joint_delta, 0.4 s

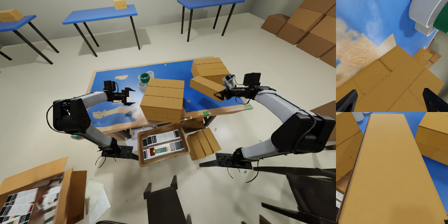R joints -1 92 72 -28 -35 -27, 425 -313 200, 56 56 -61, 66 -75 -7, 89. L joints 8 96 60 -19 40 -80, 411 348 124, 53 -57 -63, 75 -3 66, 94. Camera -84 3 717, 52 7 -85, 8 -100 -3

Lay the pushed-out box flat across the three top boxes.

R509477523536511527460 L500500500500500500501
